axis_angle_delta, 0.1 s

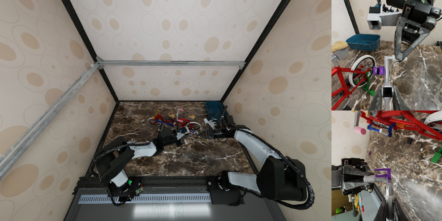R 256 -173 174, 18 86 -49, 26 -52 -81, 12. L 255 -90 175, 36 -91 -21, -93 -35 -8, 16. Camera -55 63 793, 65 -1 -76, -1 -100 1

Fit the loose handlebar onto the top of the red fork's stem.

right position: 0.0 0.0 0.0; rotation: -0.93 0.18 -0.32 0.1; gripper: 0.0
left position: 0.0 0.0 0.0; gripper: 0.0
